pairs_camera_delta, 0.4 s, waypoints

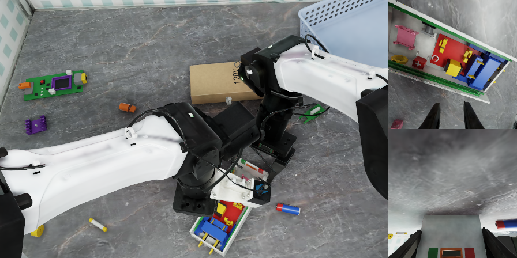R 115 76 723, -21 81 55, 84 44 -32, 72. L 13 125 663, 8 47 88, -17 87 -46, 29. Camera 713, -9 -47 -88

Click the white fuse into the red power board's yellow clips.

R: position x=+1 y=+1 z=+3 rotation rx=+0.4 ry=+0.5 rz=-0.1 grip=-9 | L: position x=-34 y=-14 z=-16 rotation rx=+0.8 ry=-11.3 rz=-20.2 grip=-1
